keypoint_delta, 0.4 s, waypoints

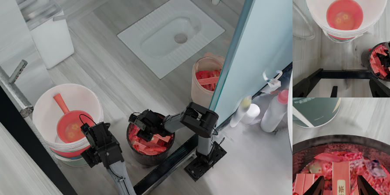R -28 1694 703, -50 83 24, 44 0 90, 52. L -191 1367 493, -33 87 36, 75 0 67, 92. Camera 1874, 0 89 47, 100 0 0

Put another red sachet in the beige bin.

R503520498505505493509505502 L500500500
